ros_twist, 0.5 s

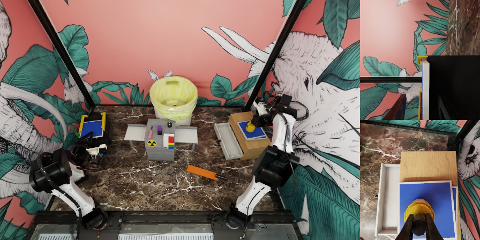R 428 -460 225, 54 12 -83, 18 -98 -3, 17. L 382 417 144, 98 -19 1, 1 1 -100, 43. Camera -122 -35 904, 63 -3 -77, -1 -100 3

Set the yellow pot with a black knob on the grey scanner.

right_twist: {linear: {x: -0.037, y: 0.065, z: 0.030}, angular: {x: -0.02, y: -0.07, z: 0.02}}
right_gripper: {position: 0.000}
left_twist: {linear: {x: 0.001, y: -0.001, z: 0.000}, angular: {x: 0.00, y: 0.01, z: 0.00}}
left_gripper: {position: 0.042}
